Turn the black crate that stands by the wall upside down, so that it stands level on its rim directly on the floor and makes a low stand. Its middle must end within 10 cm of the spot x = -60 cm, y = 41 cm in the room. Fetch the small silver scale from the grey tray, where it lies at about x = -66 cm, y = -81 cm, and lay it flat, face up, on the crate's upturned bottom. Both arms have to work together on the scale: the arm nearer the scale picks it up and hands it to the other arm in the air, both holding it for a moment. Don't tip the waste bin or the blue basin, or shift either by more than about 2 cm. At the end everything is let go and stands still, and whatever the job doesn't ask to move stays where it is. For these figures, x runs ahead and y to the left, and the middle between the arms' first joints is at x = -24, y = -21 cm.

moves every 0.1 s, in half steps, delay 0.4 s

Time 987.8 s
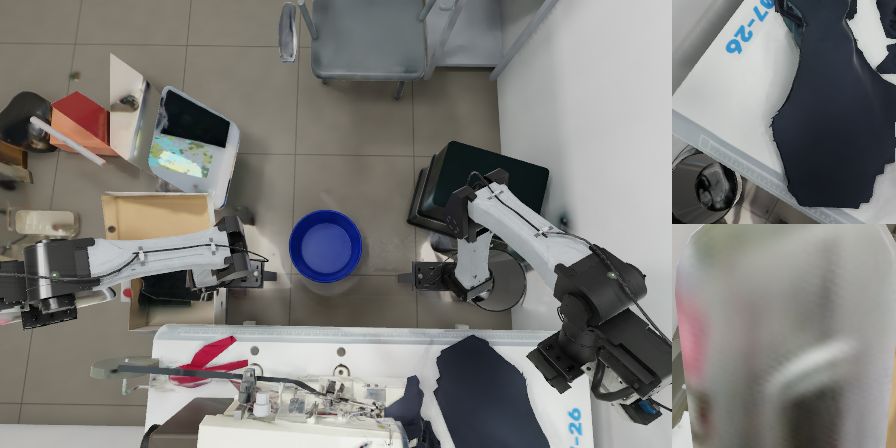C581 R368660245437576484474499597058 L601660215530579446412501452086

R526482450496468502500
R534480446496464502500
R546480442494456502500
R546482442494454502500
R546484446494454500500
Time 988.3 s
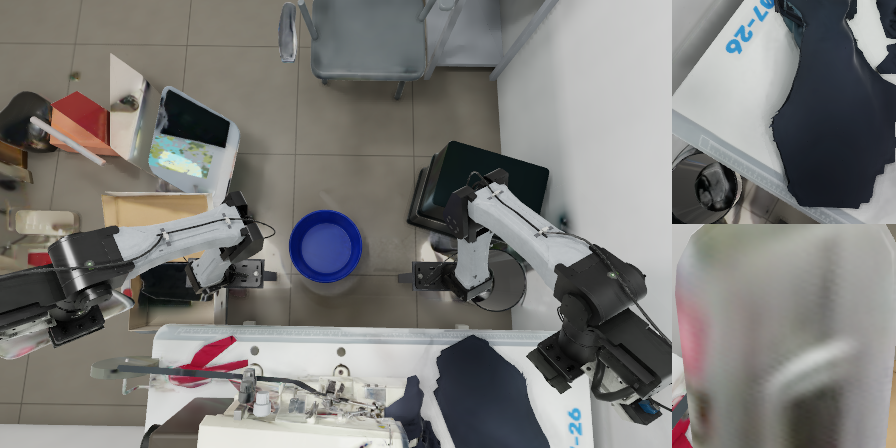C581 R381656235440572466450499587058 L601660215530579446412501452086

R548484444496452500500
R550486446496450500500
R550486448496450500500
R550486452498452500500
R554488452498450502500
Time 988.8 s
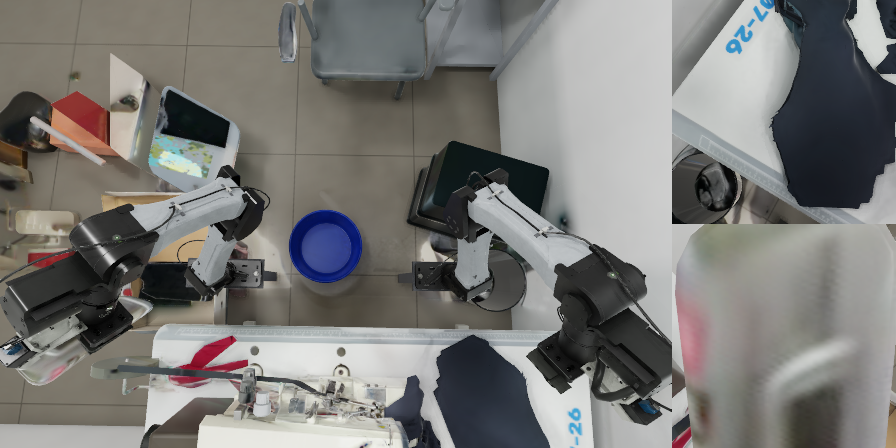C581 R394653228450568446426499567058 L601660215530579446412501452086

R552488456498450502500
R548488464500454504500
R548490464500454504500
R554490462502448506500
R554490468502448506500
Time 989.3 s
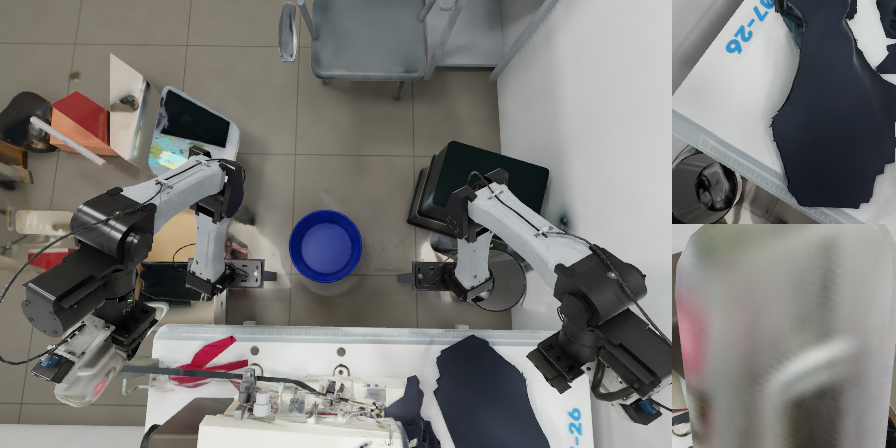C581 R407651222472565429407499536058 L601660215530579446412501452086

R556490470502448508500
R558490472500446508500 L476502486502516500500
R560490476500446508500 L454506474504530502500
R556492478500448510500 L434508466506542502500
R558492478502446512500 L430512466508544502500
